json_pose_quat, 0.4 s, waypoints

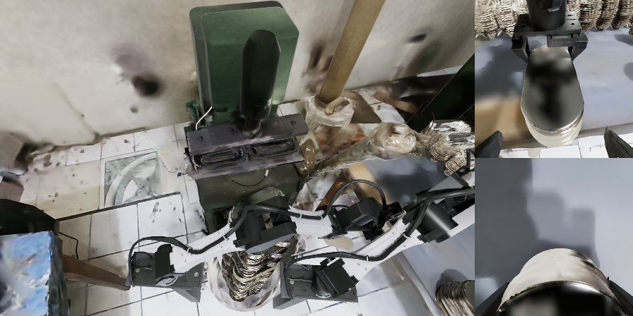R 246 -625 26, 4 -14 -99, -95 -30 1, 83. L 195 -450 69, 21 -92 -33, -98 -22 -2, 91. Camera -127 30 842, 56 2 -83, 6 -100 2
{"right": {"position": [0.246, -0.625, 0.026], "rotation": [0.045, 0.805, -0.589, 0.055], "gripper": 0.083}, "left": {"position": [0.195, -0.450, 0.069], "rotation": [0.356, 0.632, -0.514, 0.457], "gripper": 0.091}}

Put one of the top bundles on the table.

{"right": {"position": [0.249, -0.656, 0.038], "rotation": [0.073, 0.781, -0.614, 0.086], "gripper": 0.050}, "left": {"position": [0.192, -0.434, 0.053], "rotation": [0.340, 0.655, -0.517, 0.433], "gripper": 0.092}}
